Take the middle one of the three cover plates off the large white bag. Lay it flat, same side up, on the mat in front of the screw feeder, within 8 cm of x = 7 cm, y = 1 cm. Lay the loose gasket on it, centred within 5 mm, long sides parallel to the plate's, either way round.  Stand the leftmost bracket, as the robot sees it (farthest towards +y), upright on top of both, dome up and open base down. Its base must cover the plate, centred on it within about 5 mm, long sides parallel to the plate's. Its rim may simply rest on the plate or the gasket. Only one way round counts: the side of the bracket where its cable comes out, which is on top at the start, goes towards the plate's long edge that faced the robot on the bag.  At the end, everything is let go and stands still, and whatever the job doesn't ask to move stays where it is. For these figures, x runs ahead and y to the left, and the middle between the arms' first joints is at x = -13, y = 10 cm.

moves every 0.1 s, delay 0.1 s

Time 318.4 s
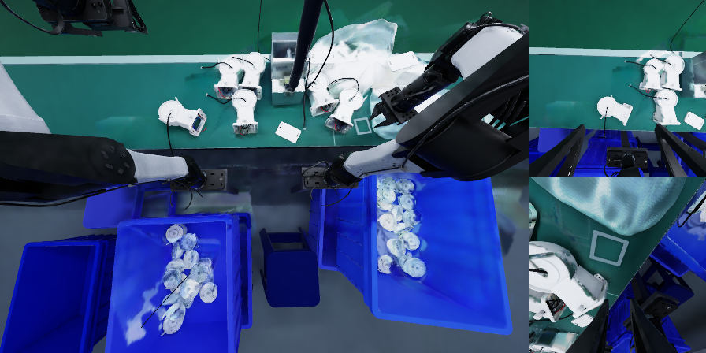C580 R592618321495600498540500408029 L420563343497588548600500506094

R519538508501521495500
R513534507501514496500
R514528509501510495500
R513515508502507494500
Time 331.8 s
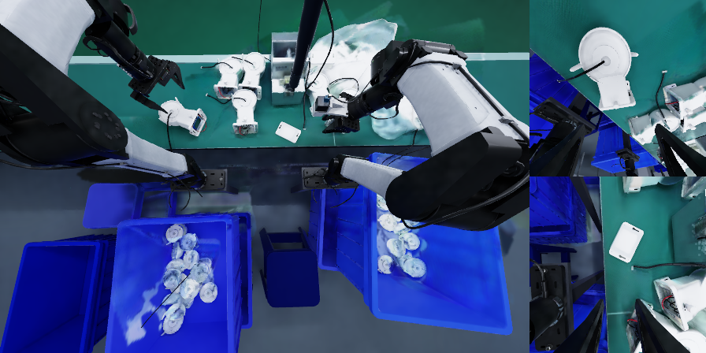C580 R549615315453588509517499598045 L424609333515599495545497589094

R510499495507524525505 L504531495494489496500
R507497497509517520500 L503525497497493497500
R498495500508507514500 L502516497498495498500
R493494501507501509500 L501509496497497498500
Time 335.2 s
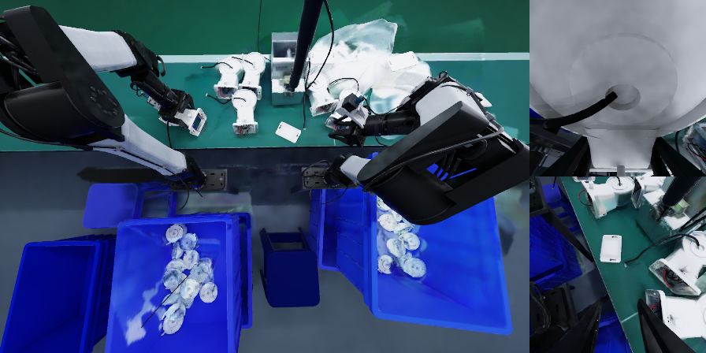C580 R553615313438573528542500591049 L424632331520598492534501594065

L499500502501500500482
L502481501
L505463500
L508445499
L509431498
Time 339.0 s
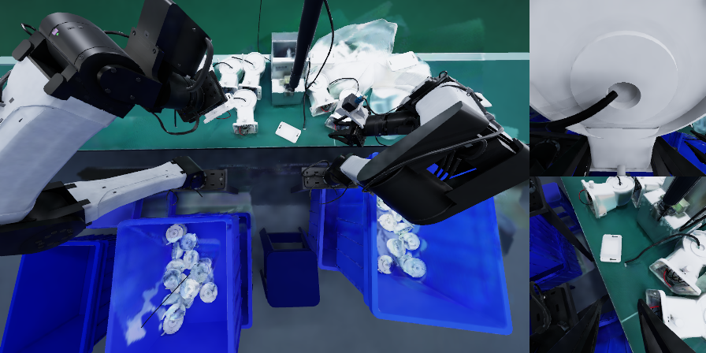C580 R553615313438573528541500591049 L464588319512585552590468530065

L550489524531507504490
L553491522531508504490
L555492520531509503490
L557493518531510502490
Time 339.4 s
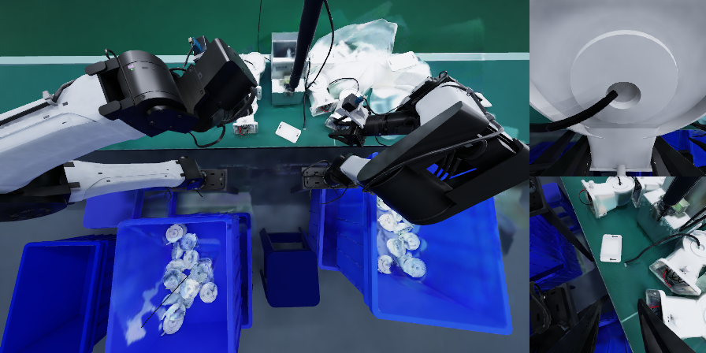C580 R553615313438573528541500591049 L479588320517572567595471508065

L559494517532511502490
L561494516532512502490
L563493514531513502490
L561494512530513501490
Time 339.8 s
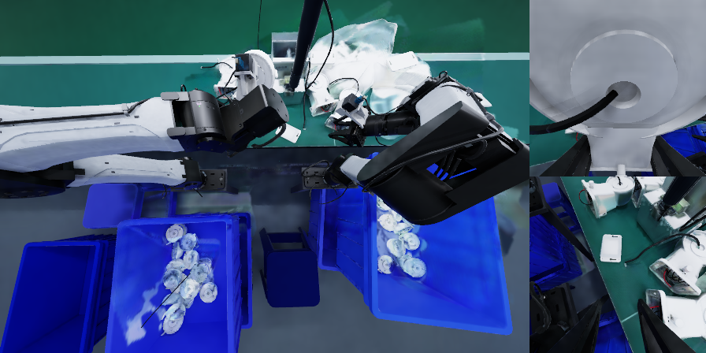C580 R553615313438573528541500591049 L496593321525557578597480484065

L558496511530512500490
L551503510528511499490
L545507509526511497490
L534515509522509495490
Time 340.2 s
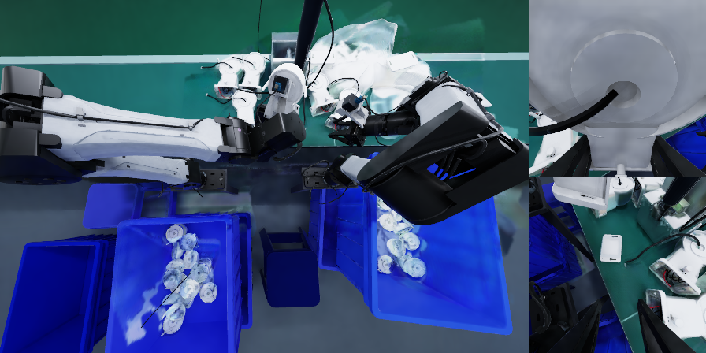C580 R553615313438573528541500591049 L513602322536541584592496462065

L527520509520508493490
L520524508517506492490
L517525508515505490490
L514515506512503487490
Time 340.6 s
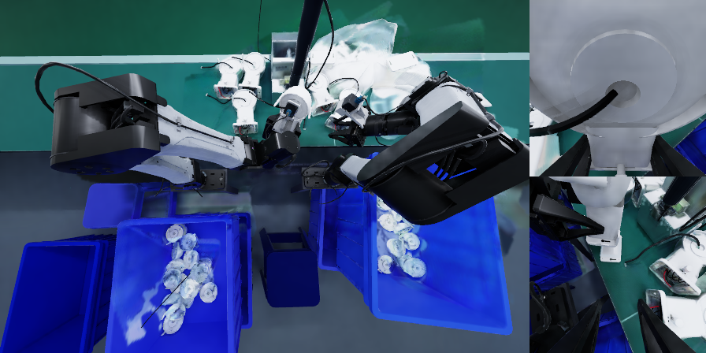C580 R553615313438573528541500591049 L517617323541534585589507454065

L512507505509502485490
L509497505507501484490
L507494505505500485490
L504492504504500488490
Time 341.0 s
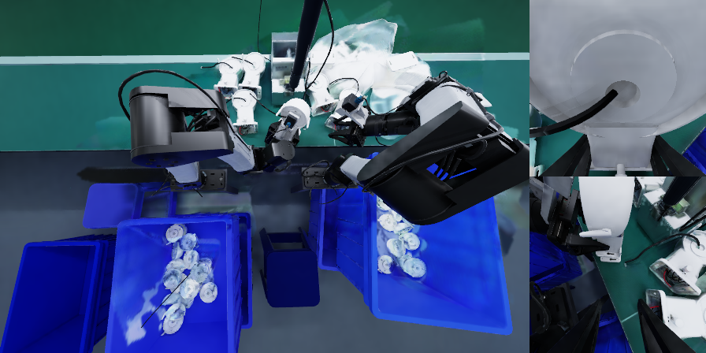C580 R553615313438573528541500591049 L520626323544528585587508452065

L502490503503500490490
L501490503503500492490
L500491503503500493490
L499493503503500494490
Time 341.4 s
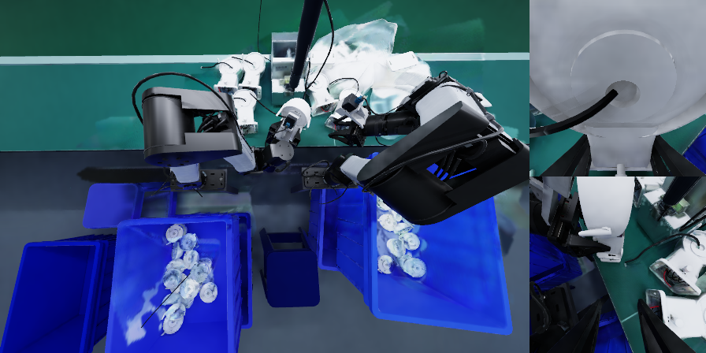C580 R553615313438573528541500591049 L521625323546525585588504452065

L499494503502500494490
L499494503502499495490
L500492503502499495490
L502492502501499495490
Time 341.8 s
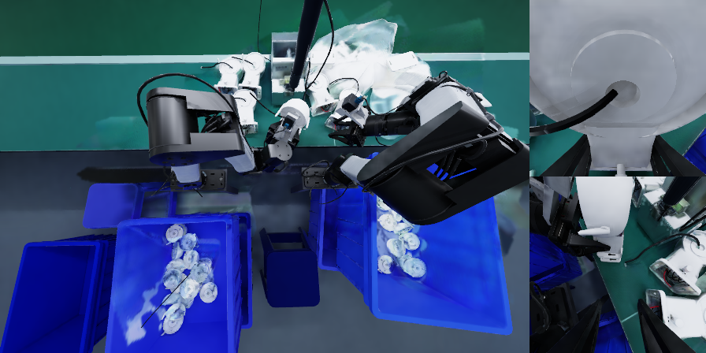C580 R553615313438573528541500591049 L520625324546524585588504452065

L501493502501499495490
L500496501501499497490
L500498501
hold
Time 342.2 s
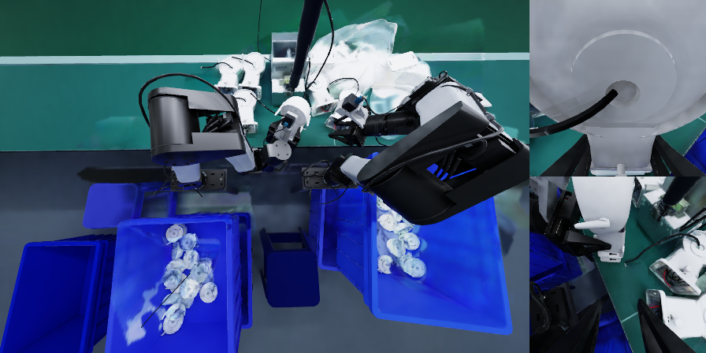C580 R553615313438573528541500591049 L521623324547521586588501452065

hold
hold
hold
hold
hold
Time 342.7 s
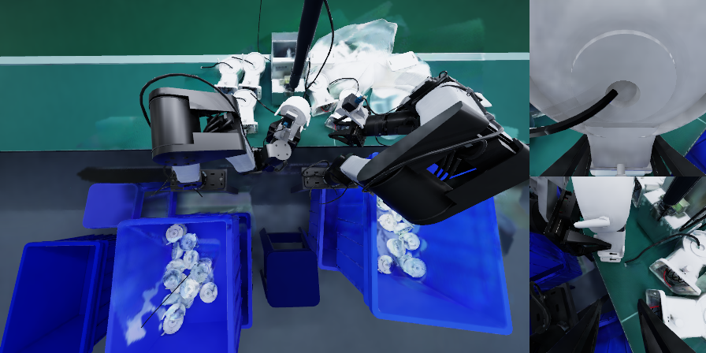C580 R553615313438573528541500591049 L521623324546521586588501452065

hold
hold
L499504498
L499507497500500499490
L499509496
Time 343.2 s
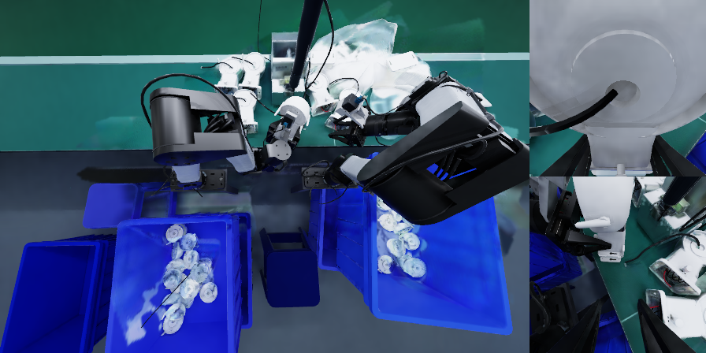C580 R554615313438573528541500591049 L521624324546521586588501453065

L500507496500500497490
L501504497500500496490
L502503497500500496490
L502503496500500496490
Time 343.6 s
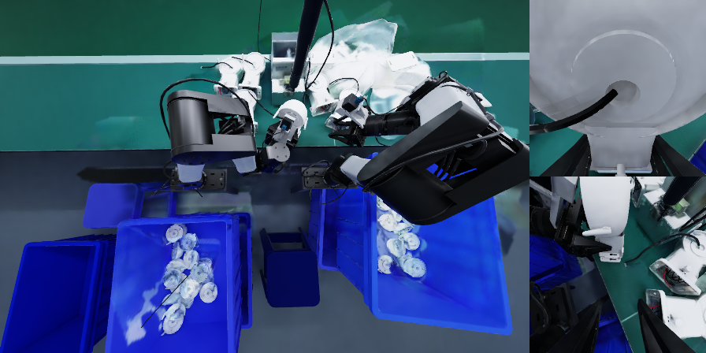C580 R554615313438573528541500591049 L520628324545521587589502454065

L502500496500500496490
L503498496500501496490
L503497496500501497490
L503498496500501497490
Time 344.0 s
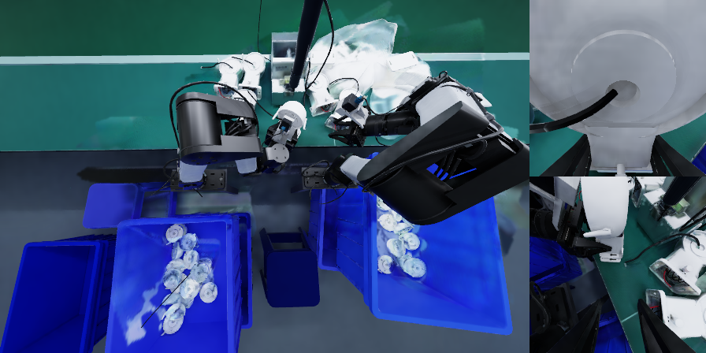C580 R554615313438573528541500591049 L519628324544520587589501455065

L503498496
L503499496
L503499497
L502499499
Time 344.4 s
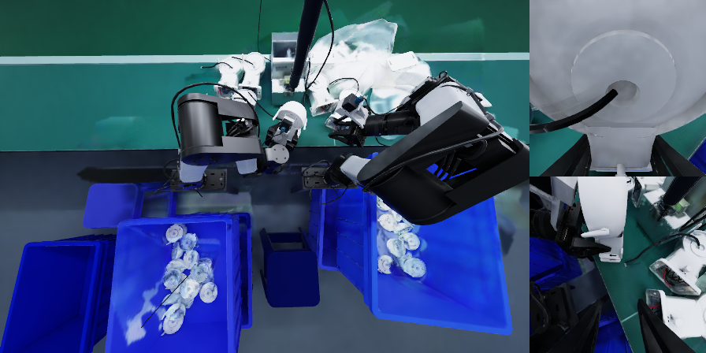C580 R554615313438573528541500591049 L520628324545519587589501454065

hold
hold
L502500499
L503500498
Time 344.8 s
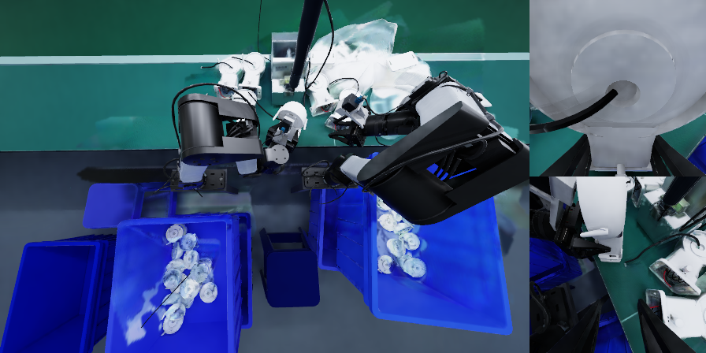C580 R554615313438573528541500591049 L520628324545519587589500454065

L503500498
L502500499
hold
hold
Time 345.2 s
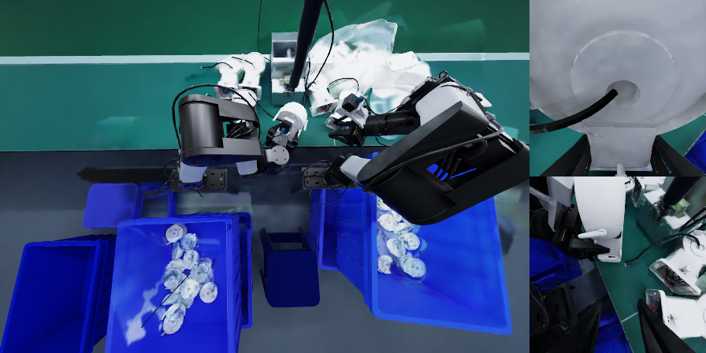C580 R554615313438573528541500591049 L520628323546519587589499454065

hold
hold
hold
hold
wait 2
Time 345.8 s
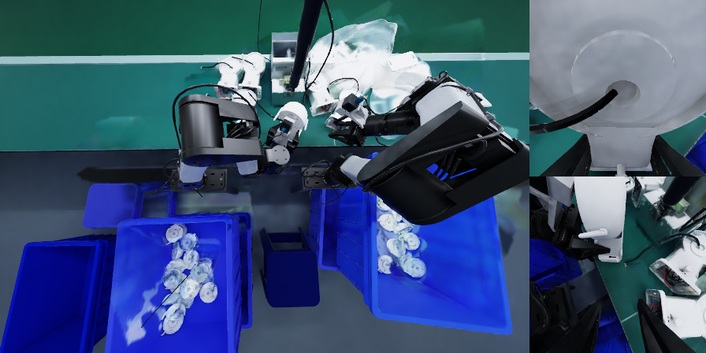C580 R554615313438573528541500591049 L521628323545519587589499454065

hold
L500502500
L500504500
L500503500
hold
L500499500500500500519
L500499500500500500519
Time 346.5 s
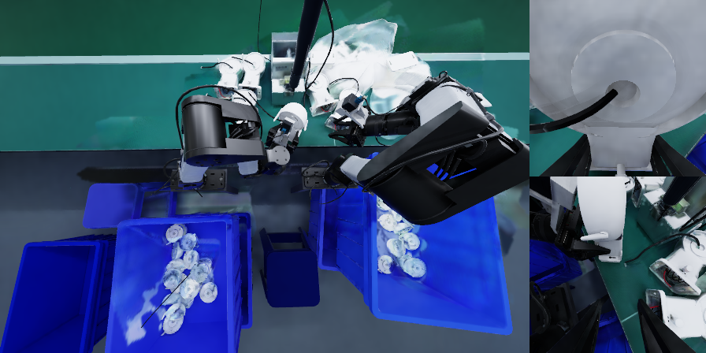C580 R554615313438573528541500591049 L521629323545519587589500454066

L500500500500501500514
hold
L499502499
L499503499
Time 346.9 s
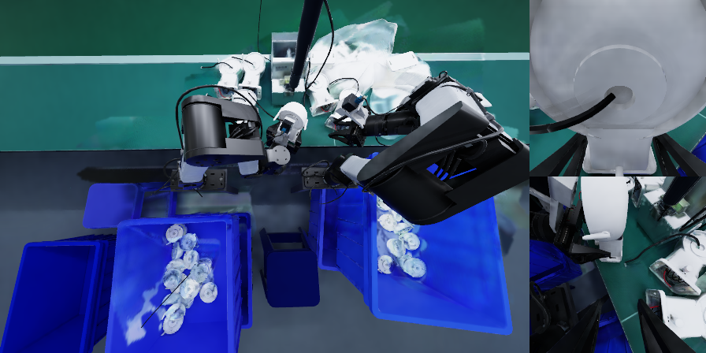C580 R554615313438573528541500591049 L521628323545518587589498454082

L493501489499501502504
L487498478
L482492467500500501507
L479484464500499499505
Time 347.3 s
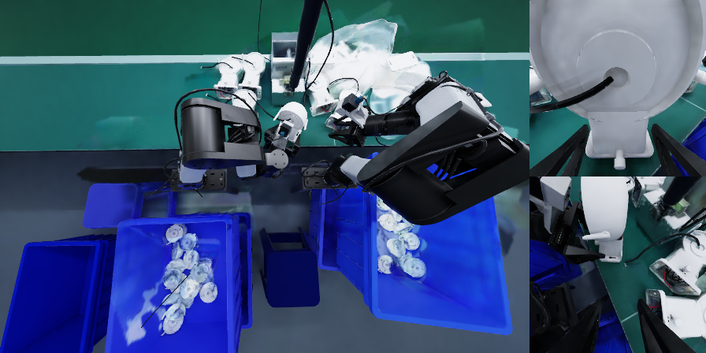C580 R554615313438573528541500591049 L519629319547520586588500452087

L475479463500497498506
L470479463500495500500
L471486471500494501500
L473495482501494504500
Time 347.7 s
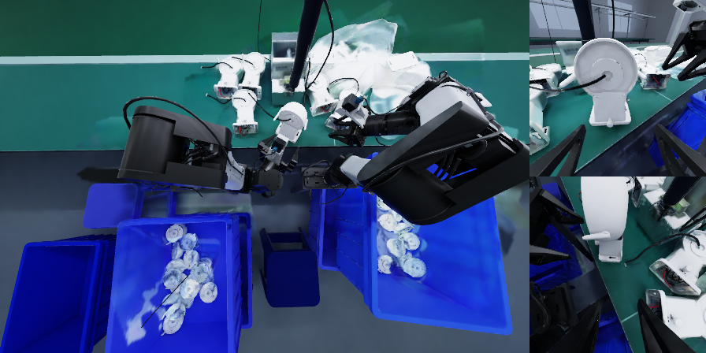C580 R554615313438573528541500591049 L515621304551518584586495449093

L477506496502493506500
L481508503503494507500
L487505504502495505500
L490502503502497503500
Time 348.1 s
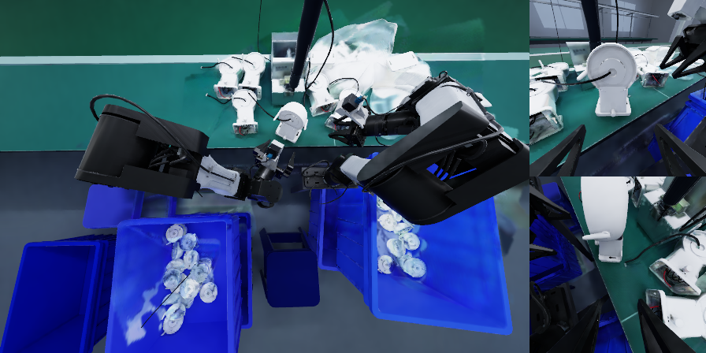C580 R554615313438573528541500591049 L511621300548519586588497452093

L492501502502498502500
L494500502
L495499501
L498499501
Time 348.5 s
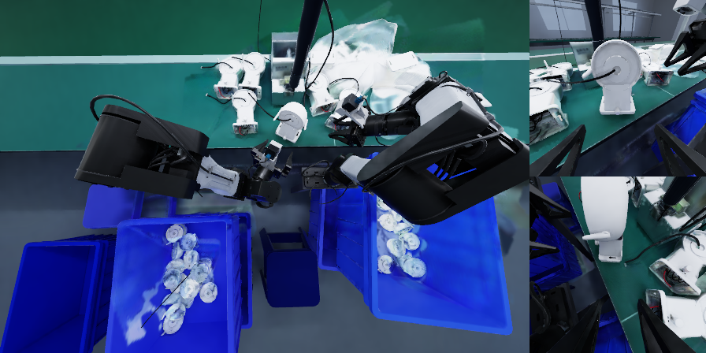C580 R554615313438573528541500591049 L510621301546519586588499453093

hold
hold
hold
hold
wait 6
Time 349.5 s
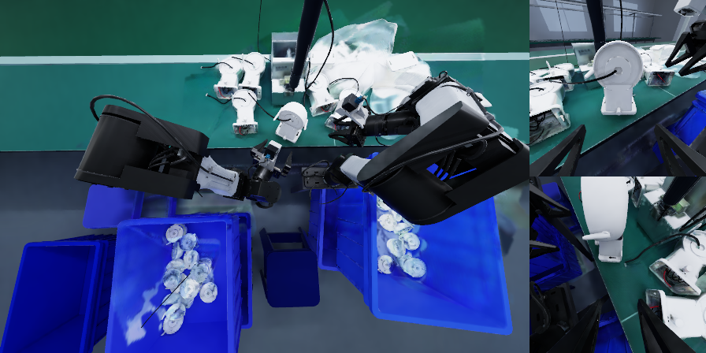C580 R554615313438573528541500591049 L509621301546519587589499453093

hold
hold
hold
hold
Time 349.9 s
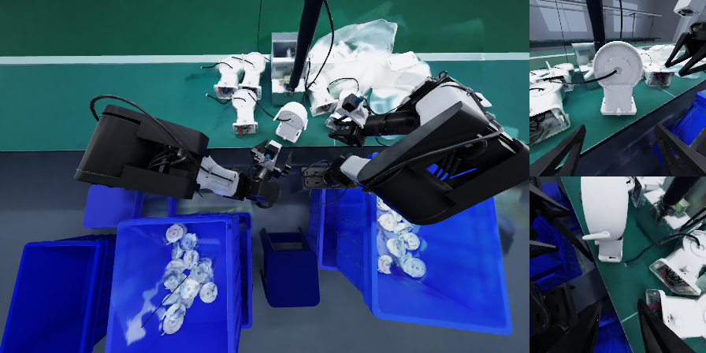C580 R554615313438573528541500591049 L509621301546519587588499453093

hold
hold
hold
hold
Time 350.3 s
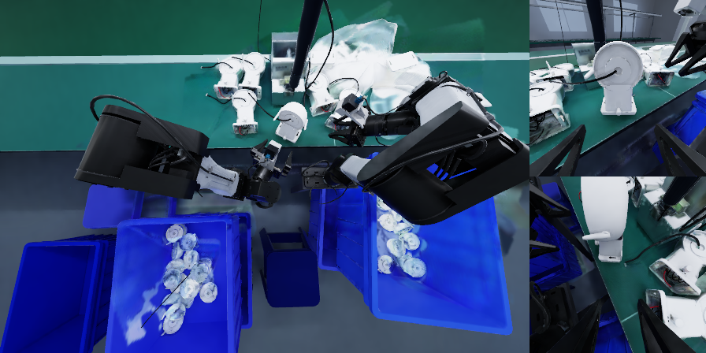C580 R554615313438573528541500591049 L509621301546519587588499453093

done
